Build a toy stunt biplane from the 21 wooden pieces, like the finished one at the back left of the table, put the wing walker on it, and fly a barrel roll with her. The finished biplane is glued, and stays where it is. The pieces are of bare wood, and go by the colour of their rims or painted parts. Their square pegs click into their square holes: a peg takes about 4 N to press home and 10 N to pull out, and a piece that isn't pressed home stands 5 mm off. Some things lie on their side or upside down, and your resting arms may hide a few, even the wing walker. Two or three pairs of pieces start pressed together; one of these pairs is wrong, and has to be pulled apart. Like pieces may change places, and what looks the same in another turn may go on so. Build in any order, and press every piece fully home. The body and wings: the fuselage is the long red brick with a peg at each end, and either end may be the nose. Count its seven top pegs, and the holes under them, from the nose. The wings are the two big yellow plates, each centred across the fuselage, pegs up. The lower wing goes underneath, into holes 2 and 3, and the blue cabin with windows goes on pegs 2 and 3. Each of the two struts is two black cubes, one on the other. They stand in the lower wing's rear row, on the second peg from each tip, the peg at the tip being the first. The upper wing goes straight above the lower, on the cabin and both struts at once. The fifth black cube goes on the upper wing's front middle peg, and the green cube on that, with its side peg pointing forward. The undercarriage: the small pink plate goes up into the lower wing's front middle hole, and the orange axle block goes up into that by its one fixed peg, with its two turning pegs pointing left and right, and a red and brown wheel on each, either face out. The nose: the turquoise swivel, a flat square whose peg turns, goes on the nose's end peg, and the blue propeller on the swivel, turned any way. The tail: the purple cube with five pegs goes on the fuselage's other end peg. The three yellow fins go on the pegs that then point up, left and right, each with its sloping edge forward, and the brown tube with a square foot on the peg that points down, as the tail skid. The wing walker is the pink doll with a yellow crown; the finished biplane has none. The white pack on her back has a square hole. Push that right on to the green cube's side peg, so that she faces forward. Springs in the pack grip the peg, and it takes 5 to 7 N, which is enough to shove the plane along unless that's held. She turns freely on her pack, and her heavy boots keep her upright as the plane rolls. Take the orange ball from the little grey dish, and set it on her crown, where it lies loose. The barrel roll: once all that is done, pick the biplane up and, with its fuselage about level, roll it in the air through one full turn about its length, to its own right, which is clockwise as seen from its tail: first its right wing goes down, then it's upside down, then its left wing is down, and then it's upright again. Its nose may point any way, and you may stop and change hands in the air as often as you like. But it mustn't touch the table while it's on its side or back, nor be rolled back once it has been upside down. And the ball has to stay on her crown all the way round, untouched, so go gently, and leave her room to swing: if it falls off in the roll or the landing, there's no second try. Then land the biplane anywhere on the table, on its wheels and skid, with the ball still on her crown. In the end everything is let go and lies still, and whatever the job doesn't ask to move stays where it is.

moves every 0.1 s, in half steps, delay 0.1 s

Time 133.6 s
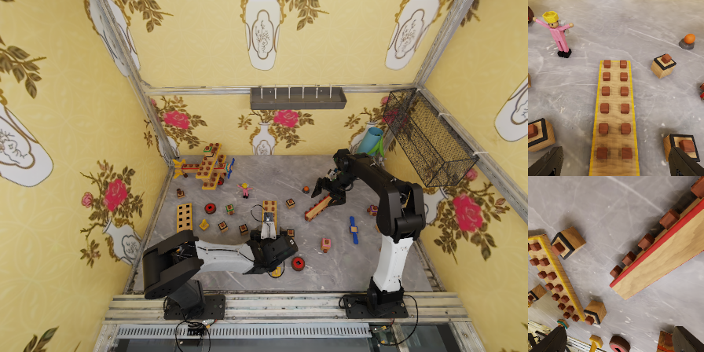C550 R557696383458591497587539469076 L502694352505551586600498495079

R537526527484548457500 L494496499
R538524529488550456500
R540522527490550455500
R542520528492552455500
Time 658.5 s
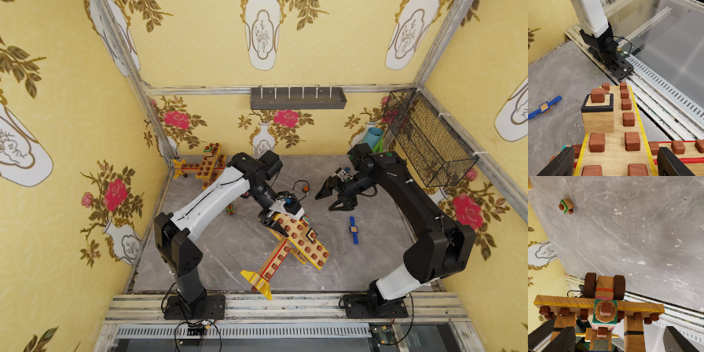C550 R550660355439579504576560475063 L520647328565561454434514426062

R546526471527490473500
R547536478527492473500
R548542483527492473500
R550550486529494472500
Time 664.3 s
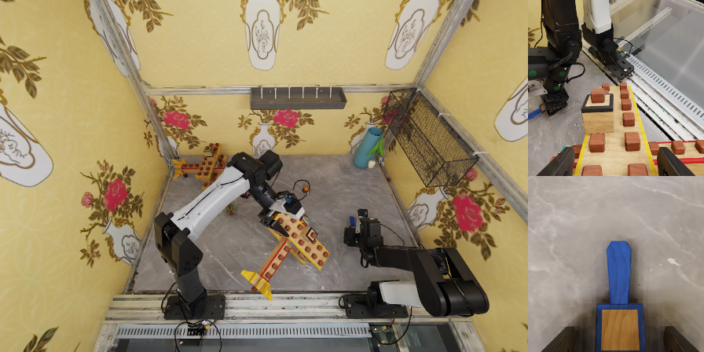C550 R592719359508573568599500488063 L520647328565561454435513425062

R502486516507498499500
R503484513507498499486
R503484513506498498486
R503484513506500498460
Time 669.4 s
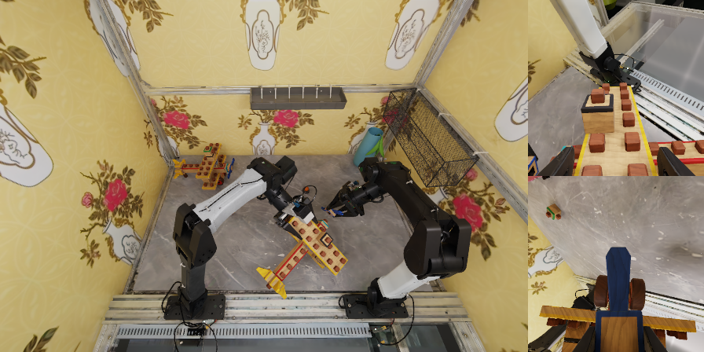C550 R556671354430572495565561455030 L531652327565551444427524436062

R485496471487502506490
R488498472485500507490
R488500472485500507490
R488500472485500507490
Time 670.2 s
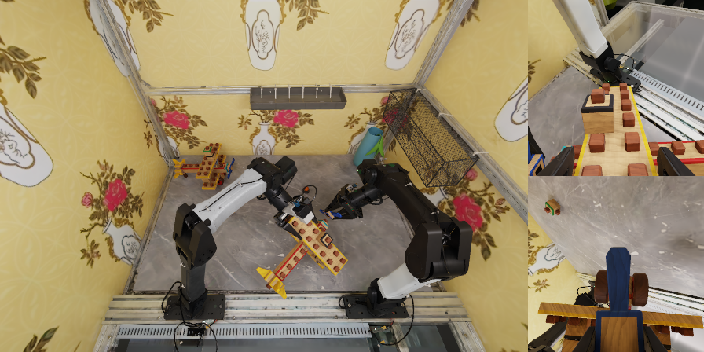C550 R554671352429570493564560452030 L531652327565551444427524436062

R499498493
R501500494
hold
hold
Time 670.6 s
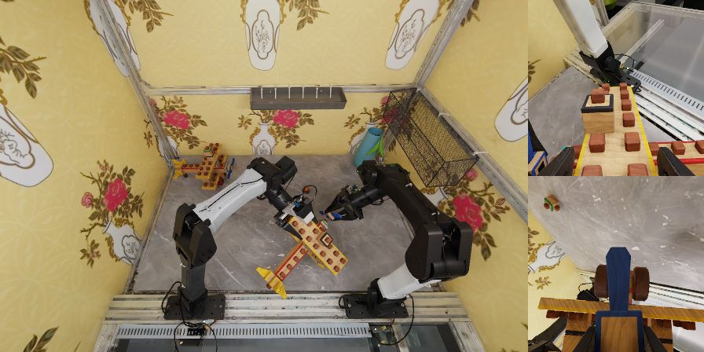C550 R554670350428569492563560451030 L531652327565551444427524436062

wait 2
R499498496
R497496490
R496494488
R495496491
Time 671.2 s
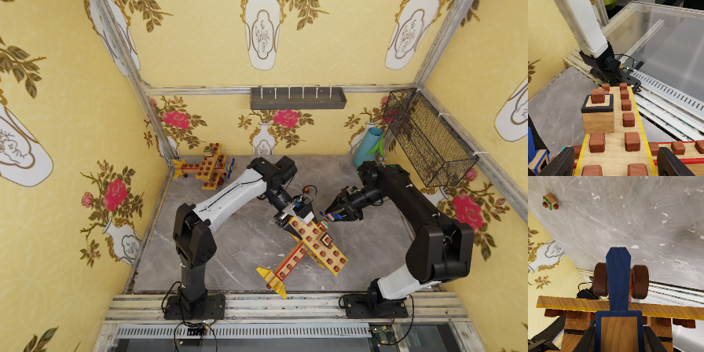C550 R554670349428569491563560451030 L531652327565551444427524436062

R496500495
R498502497
hold
R498500501
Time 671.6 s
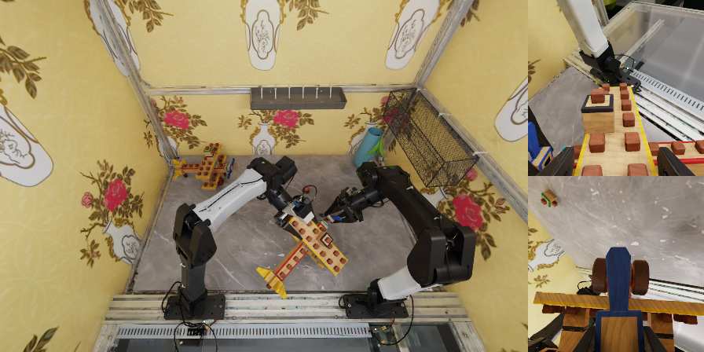C550 R553670348428569491564559451030 L531652327565551444427524436062

hold
hold
R499502506
R499502506
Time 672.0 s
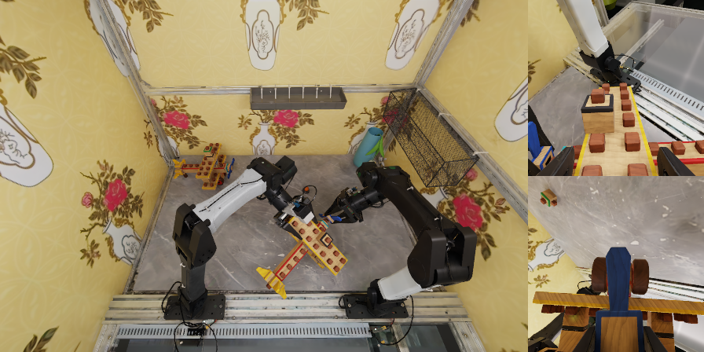C550 R553670348428569491563559450030 L531652327565551444427524436062

R499502506
R498502504
hold
R498502501
R499500498
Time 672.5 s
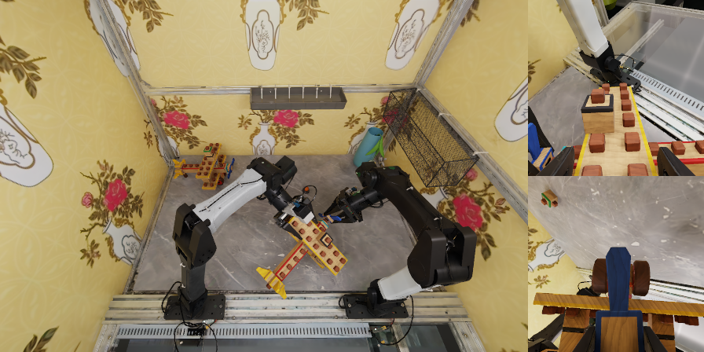C550 R553670348428569491563560451030 L531652327565551444427524436062

R498500497
R498500497
R498500497
R498502497
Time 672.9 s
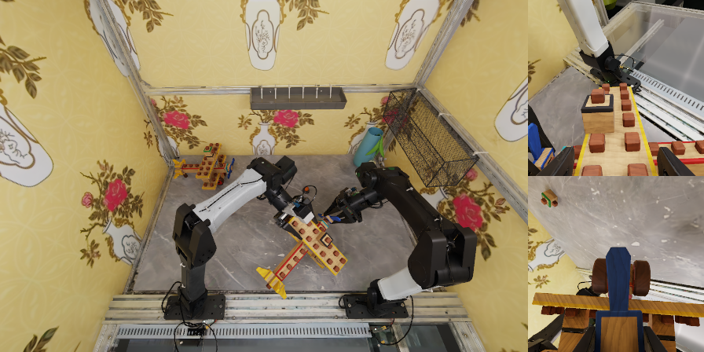C550 R552670348428569492563560451030 L531652327565551444427524436062

hold
hold
hold
hold
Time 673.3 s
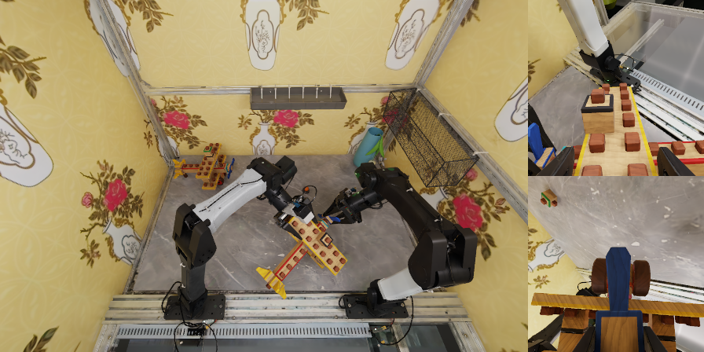C550 R552670347428569492563560451030 L531652327565551444427524436062

R507496505498498501490
R512494509497496502490
R513492510
R516492513
R516492513
R514494512
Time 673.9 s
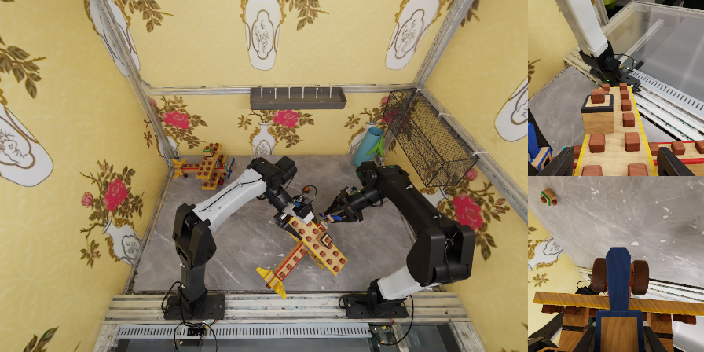C550 R554669348428569490564560452030 L531652327565551444427524436062

R509496508
R507496505
R500498503
R497498502
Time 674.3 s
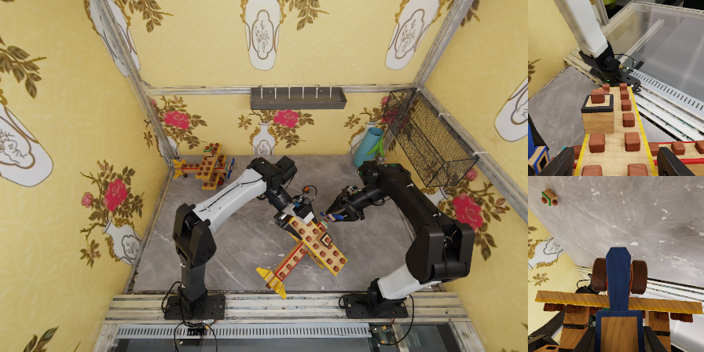C550 R554669349428569490564560452030 L531652327565551444427524436062

R496500501
R496500501
R496500501
hold
hold
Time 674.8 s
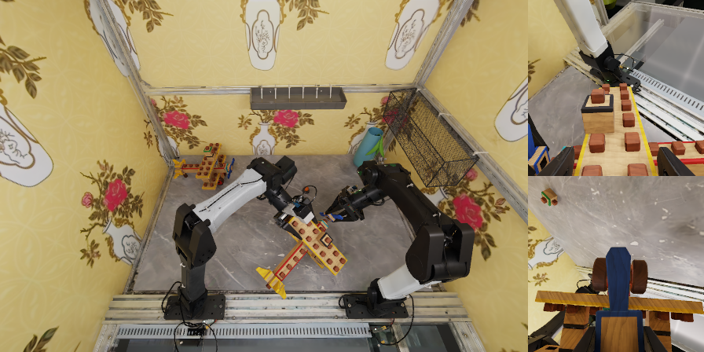C550 R554669349428569490564560452030 L531652327565551444427524436062

hold
hold
R496502498
R492504496
R492504496
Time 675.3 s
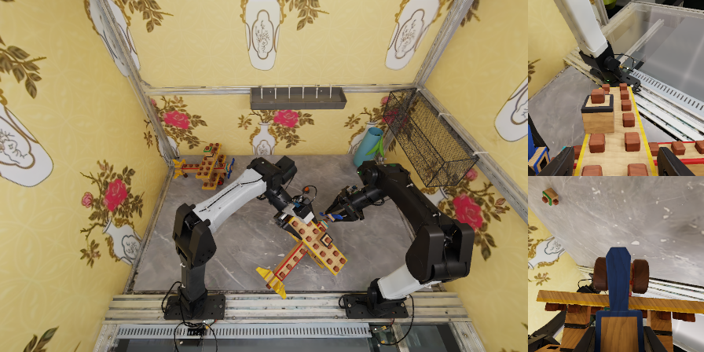C550 R553669348428568490564560451030 L531652327565551444427524436062

R493502495
R496498498
R498498497
R498496497
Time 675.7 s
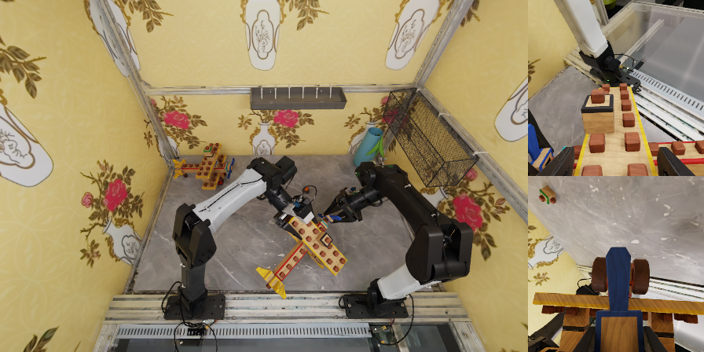C550 R553670348428568489564559451030 L531652327565551444427524436062

R499496496
R498496497
R499496498
hold
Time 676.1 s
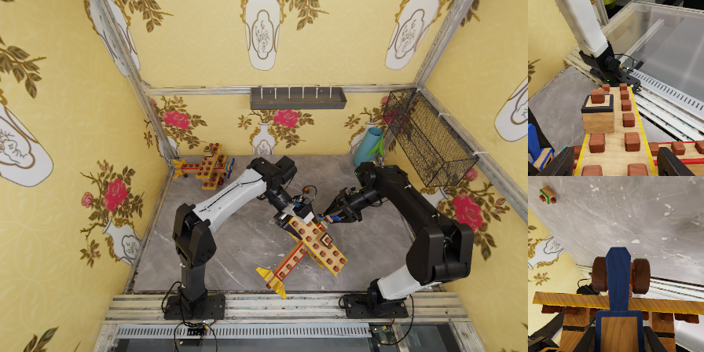C550 R552670348428568489564559451030 L531652327565551444427524436062

hold
R499500498
hold
hold
R499502498
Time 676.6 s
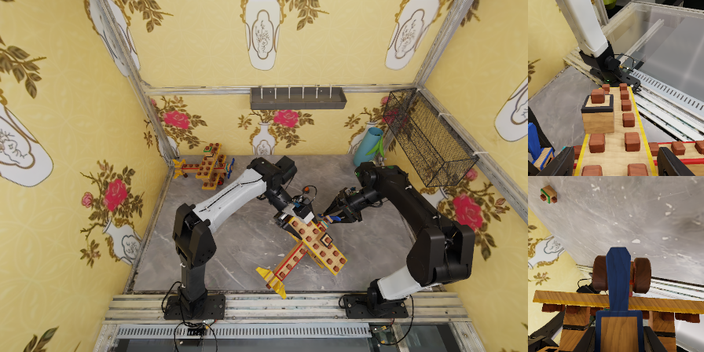C550 R552670347428568490564560451030 L531652327565551444427524436062

R498502497
R496502495
R496500495
R496500498
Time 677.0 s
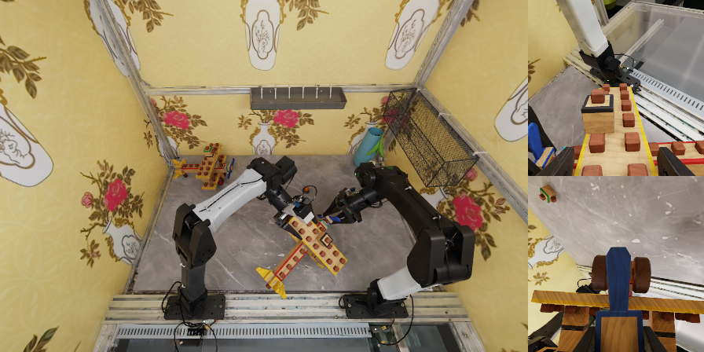C550 R552670347428568490564560451030 L531652327565551444427524436062

R496500498
hold
hold
hold
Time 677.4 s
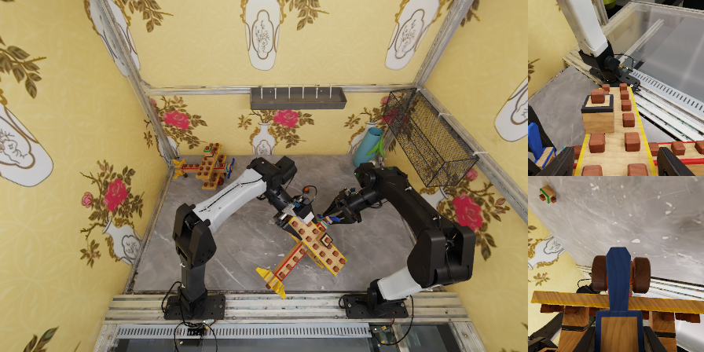C550 R552670347428568490563559451030 L531652327565551444427523436062

R492500486497498502490 L507492512508500491490
R486500476491496505490 L515486522515502483490
R480500465487496506490 L519480531523502477490
R481500459482498506490 L525474539528502470490
R480498455478498507490 L533468545536504464490
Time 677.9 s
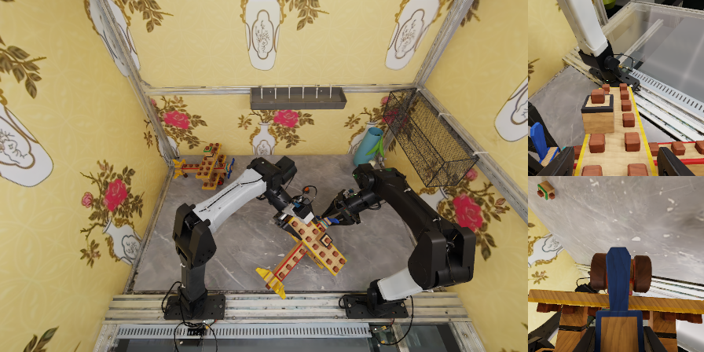C550 R550671345428568489564560452030 L530652327565551444426523436062

R483494452475498507490 L538462551542504459490
R482492448471496508490 L544456559547504453490
R480492442467494510490 L549450566555504447490
R481490444469494509490 L549452566553504448490
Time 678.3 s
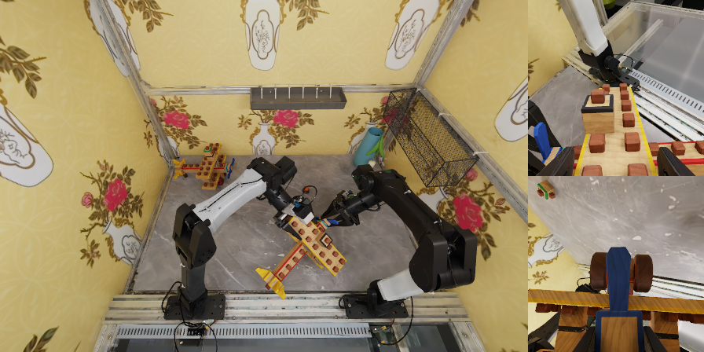C550 R550671345427568489563560451030 L530652327565551444427523436062

R481490444469494509490 L548454564553504448490
R487492457476496509490 L538466549540504461490
R489492470484496505490 L529476536529504472490
R494494482490498503490 L520486522518502481490
R497496490494498502490 L513492513511502489490
R498496494496500501490 L509496508507502492490
R501496502498500501490 L504500502502500499490
R502498506503500500490 L498502497497500502490
R505498509 L494504492493498508490
R506498513506502498490 L490506490490498510490
R506498518508502497490 L487508487487498513490
R509498521509502498490 L485510484485498517490
R510498523510502497490 L481512479482498519490
R510500523510502497490 L480512478481498520490
R509500521509502495490 L480510478482498519490
R508502519509502495490 L481510479482498519490
R508502519509502495490 L481508479482498519490
R510502520509502495490 L481508479482498519490
R510502520509502495490 L481510479482498519490
R510502520509502495490 L481508479482498519490
R508502519508502497490 L481508479482498519490
R508502519508502497490 L481508479482498519490
R508502519508502497490 L481508479482498519490
R506502518508502497490 L481508479484498518490
R506500518508502497490 L481508479484498518490
R506500518509502498490 L482508481484498518490
R506500518509502498490 L482508481484498518490
R505500516508502497490 L482508481484498518490
R505500516508502497490 L481508479484498518490
R505500516508502497490 L481508479484498518490
R505500516508502497490 L481508479484498518490
R505500516508502497490 L481508479484498518490
R505500516506502498490 L481508479484498518490
R507500515508502497490 L481508479484498518490
R503500508504500499517 L490504490492500509490
R500500500500500500517 L500498500500500500490
R500500500500500500516
R494500482490498503500 L510496510510502490490
R505490473485498504500 L517494522516502482490
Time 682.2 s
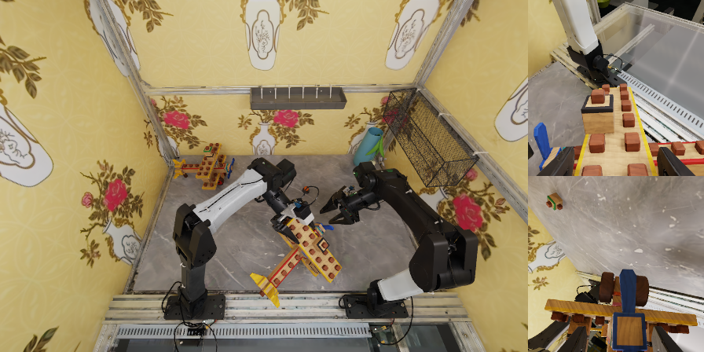C550 R551671349429570495564562455047 L528652323561552440426510434062

R517476474485498504500 L517494525518502481490
R527456473493496511500 L517494525519502480490
R531446468498494514500 L517494525519504480490
R517436461506492523500 L519496524518504481490
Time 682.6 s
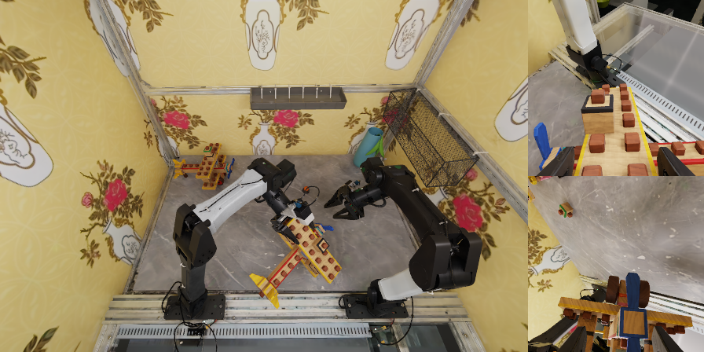C550 R557665353429570503563566459047 L528652324561552440426512434062

R499420457514490530500 L516496520516504482490
R484404454522488534500 L515496516512502486490
R477392455526488536500 L513496513510500490490
R476402453522488534500 L507496509505500493490
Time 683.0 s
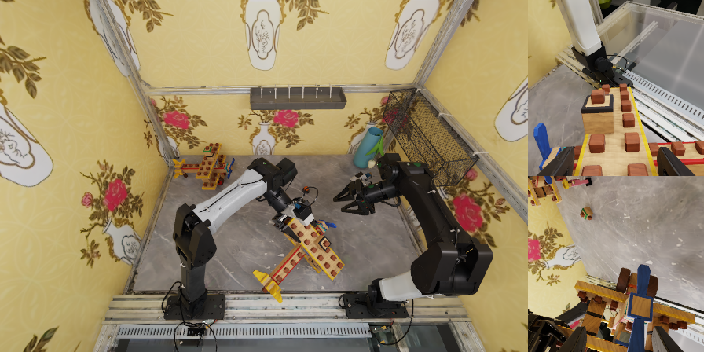C550 R560653353423563514558577473047 L530652325563552442426520436062

R474418454516490533500 L504498505
R477450457503490526500 L510508528499490496490
R476472460492492522500 L516520556498478494490
R478486466486492518500 L523530574497472492490
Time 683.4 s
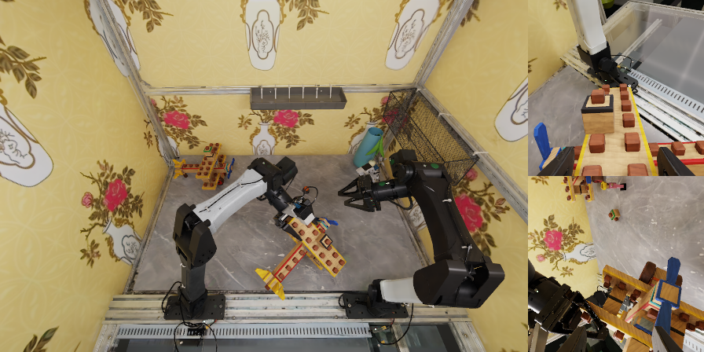C550 R559645351419556519554583484047 L531653327565551444427522435062

R478492466484494518500 L524530585496466488490
R480492468484494518500 L527520589496466485490
R480492468482494516500 L525510574498472484490
R481494466484494515500 L522500577497470480490
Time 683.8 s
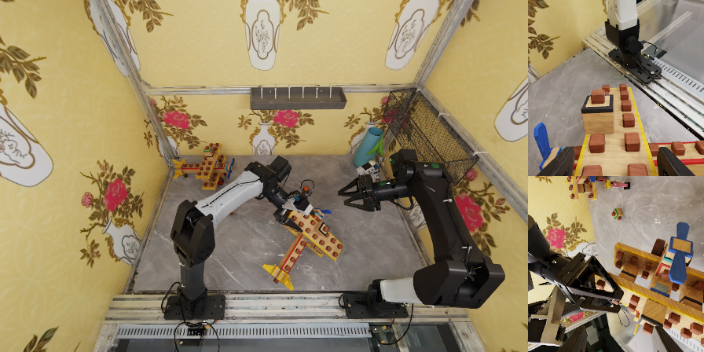C550 R559644351419555519553584485047 L533660339574550455439521424062

R482494468484494515500 L522500582496468475490
R483496472484496512500 L518496565495476478490
R487498477486496511500 L512484570499474476490
R492502483488498507500 L511472575501472469490
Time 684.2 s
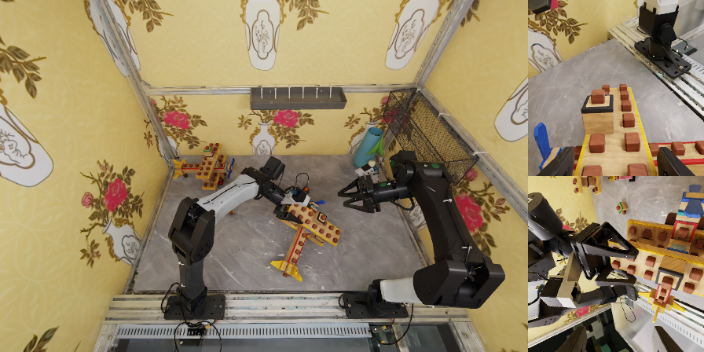C550 R558643349416552516549585483047 L534666350582546465453520414062

R496504488492500503500 L503476582500470464490
R499504496 L494472583500470464490
L489456580505472461490
L487444574508474458490
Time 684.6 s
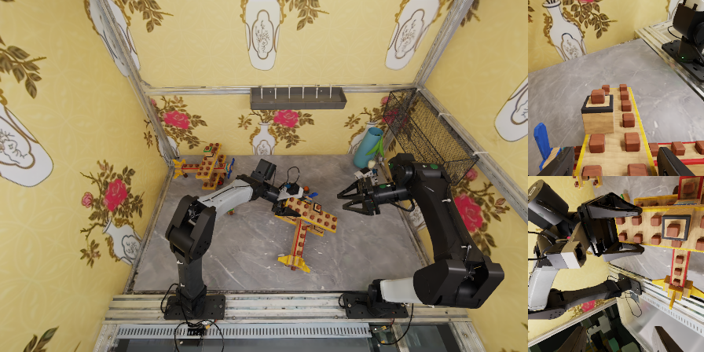C550 R557643347415550514547586480047 L531672363591536480472516405062

L480440562509476457490
L474436554509478457490
L465430543512480457490
L461426538515480458490
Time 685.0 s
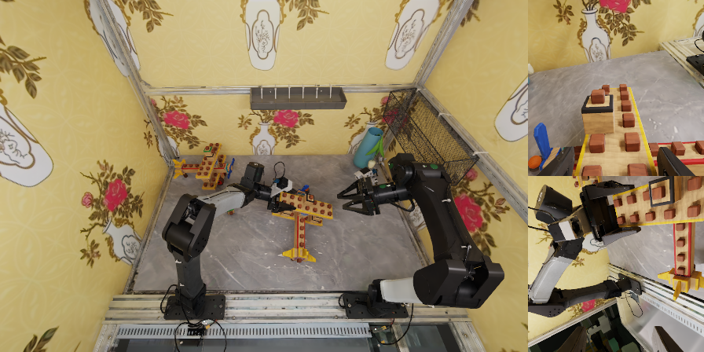C550 R557643347415550514547586480047 L526674371597523491488511401062

L455424528518482458490
L451422521519482460490
L447424511520484461490
L447426504521484463490
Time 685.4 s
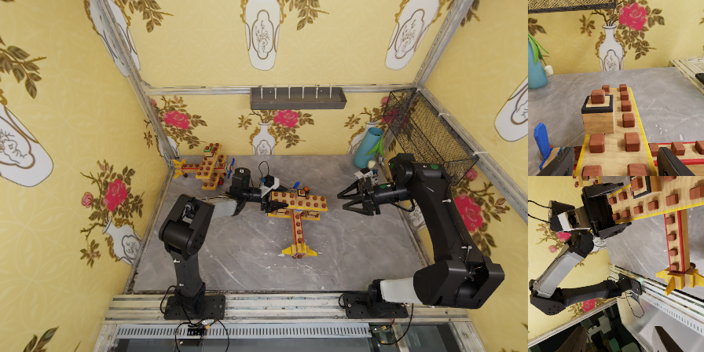C550 R557643347415550514547586480047 L519674373599512497496507400062

L461448503525486470490
L478466505527488476490
L490480510525488480490
L494496518520486484490
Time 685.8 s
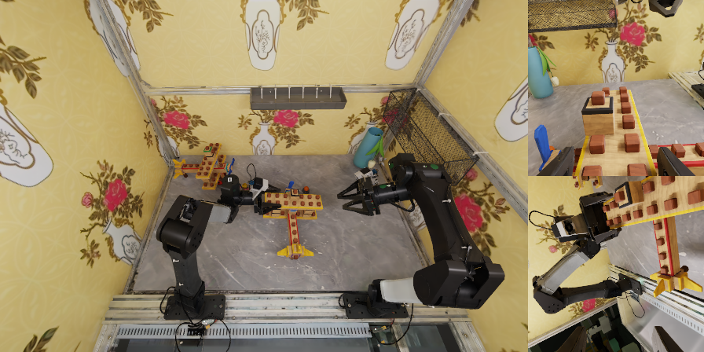C550 R557643347415550514547586480047 L513671370600501497497511401062

L495504522516482488490
L495504527513480490490
L495498529515478490490
L496498534515478490490
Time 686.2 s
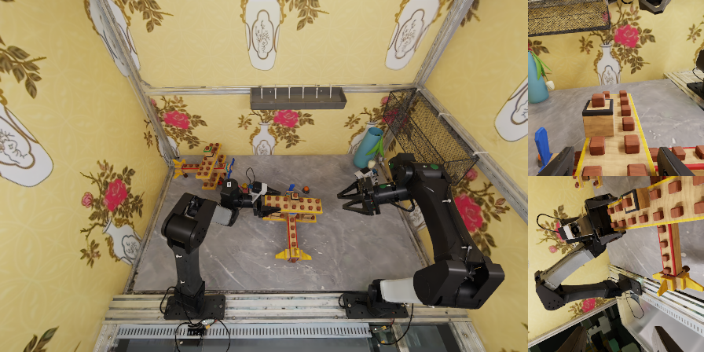C550 R557643347415550514547586480047 L513674369600499495495512401062

L496504534514476492490
L496508534511476491490
L496508534511476491490
L498506532509476493490
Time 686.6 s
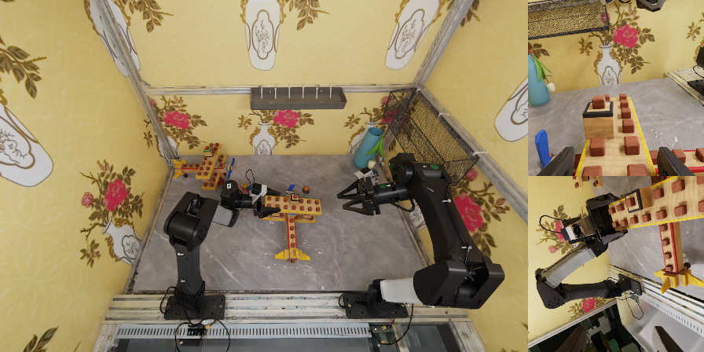C550 R557643347415550514547586480047 L513675369600498494494515401062

L498506532505476493490
L498504532503476495490
L498504532503476495490
L498504532502476493490
L498504532503476495490
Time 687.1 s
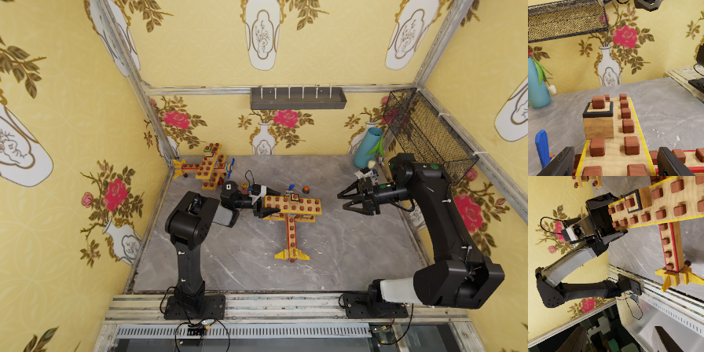C550 R557643347415550514547586480047 L513675369600498494494517402062

L498504532501478494490
L499502531499478496490
L500502528498480497490
L499500524498484497490
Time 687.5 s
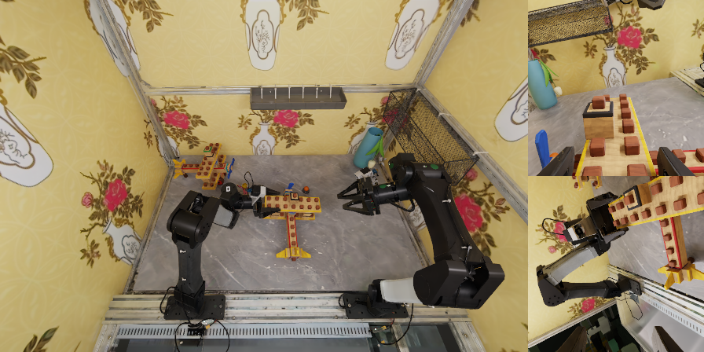C550 R557643347415550514547586480047 L513676370600496498499519402062

L499500518497488500490
L500500513499492498490
L501500507
hold
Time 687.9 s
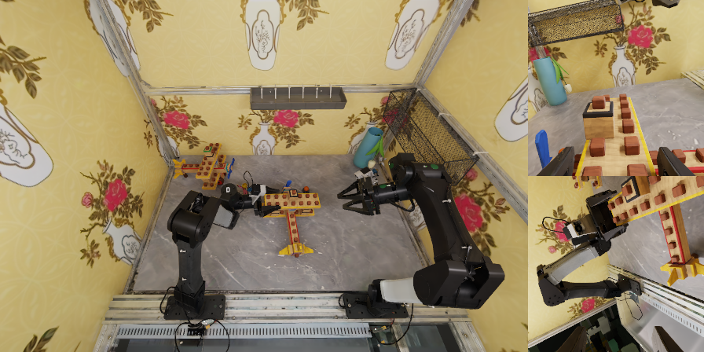C550 R557643347415550514547586480047 L513676373600495504505518402062

hold
hold
L501500494
L501500494
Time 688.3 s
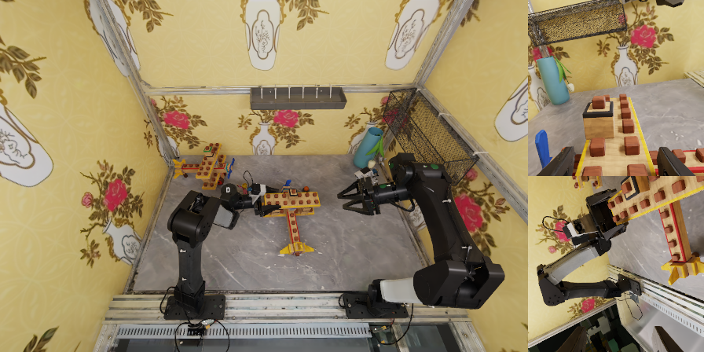C550 R557643347415550514547586480047 L513676373600495505506518402062

L500500497
hold
L500500497
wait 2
L501518502489504499490
L502532506479504499490
L502538509475502497490
L503546510469502499490
L506552511463502501490
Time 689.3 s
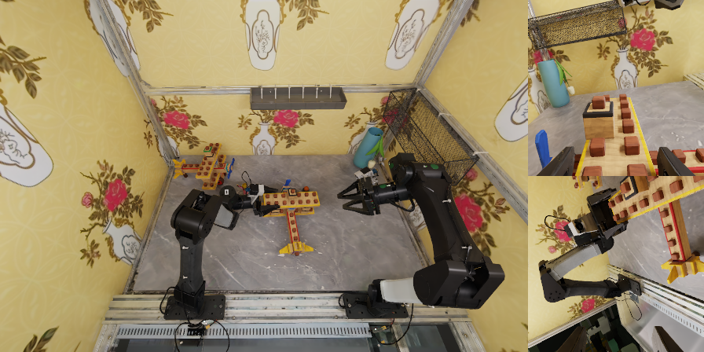C550 R557643347415550514547586480047 L512676374600492504506518402062

L509556508458504502490
L509560508458504505490
L508566504458504505490
L508570497461504505490
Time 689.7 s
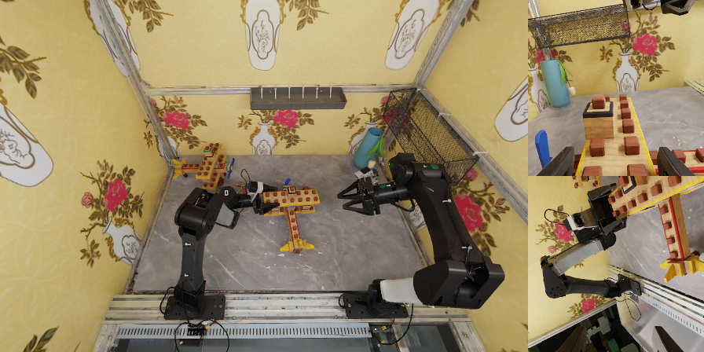C550 R557643347415550514547586480047 L512676377599489505506513401062

L508576491462504507490
L507582487463504509490
L508584484466506509490
L509584480466508509490
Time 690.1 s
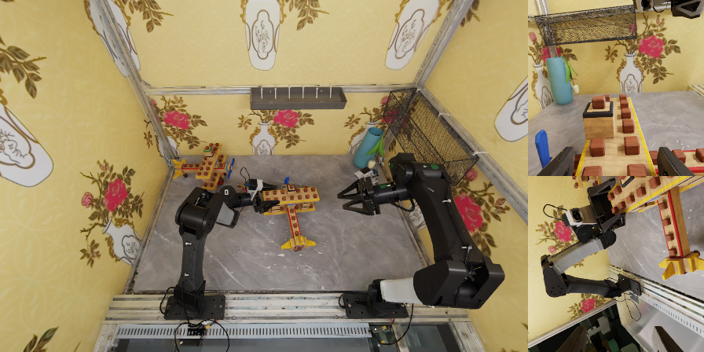C550 R557643347415550514547586480047 L511676379599489508509509401062

L508582478469508509490
L508582478469508509490
L508582478469508509490
L508584478469508509490
L508582478469508509490
L508582478469508509490
L508582478469508509490
L508582478469508509490
L508582478469508509490
L508582478469508509490
L508582478469508509490
L508582478469508509490
L500500500500500500490
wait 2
L500506497
L500498497
L500490497
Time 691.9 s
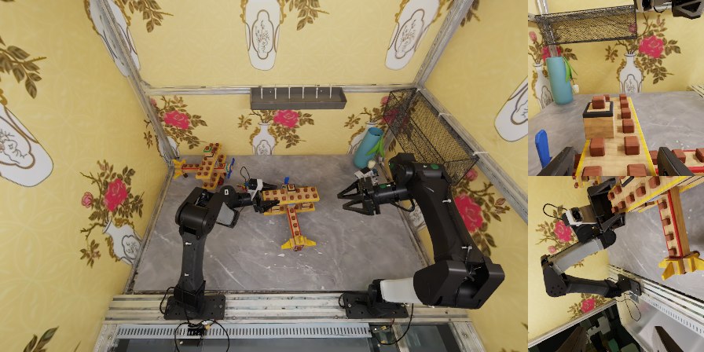C550 R557643347415550514547586480047 L511676379599489508509509401062

L511492489500502503490
L524492479504504505490
L522492480504504505490
L528492478504504505490
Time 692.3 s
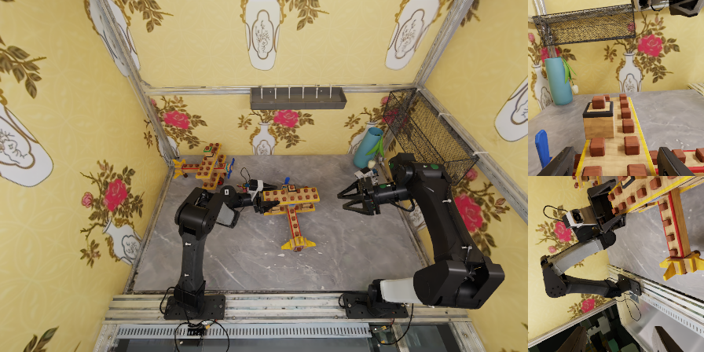C550 R557643347415550514547586480047 L512676378599489507508511401062

L530494476502502503490
L528492478502502503490
L522492485
L518492491501500502490
